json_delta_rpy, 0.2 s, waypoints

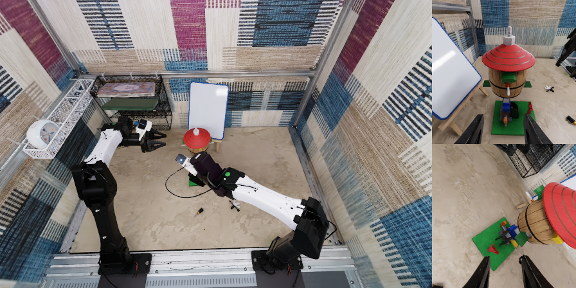R 309 18 237, 68 44 -59, 73 -52 44, 32. L 446 167 249, 8 -99 -15, -100 -8 -1, 45. Camera -107 -65 902, 62 -1 -78, -2 -100 -1

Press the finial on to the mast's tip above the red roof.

{"right": {"position": {"x": -26.2, "y": -2.6, "z": -33.9}, "rotation": {"roll": -9.2, "pitch": 5.7, "yaw": 11.6}, "grip": 0.34}, "left": {"position": {"x": 0.0, "y": 0.0, "z": 0.1}, "grip": 0.50}}
